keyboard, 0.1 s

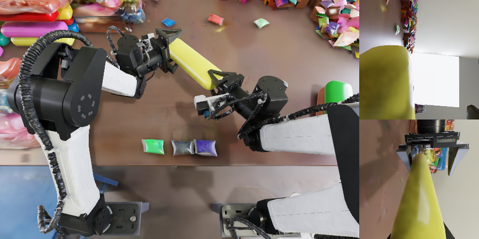R 94 406 331, -59 14 79, -5 -99 14, 33. L -3 403 467, 79 1 62, -6 -99 9, 93. Camera 549, 0 91 42, 100 0 0

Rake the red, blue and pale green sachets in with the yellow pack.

R> x33
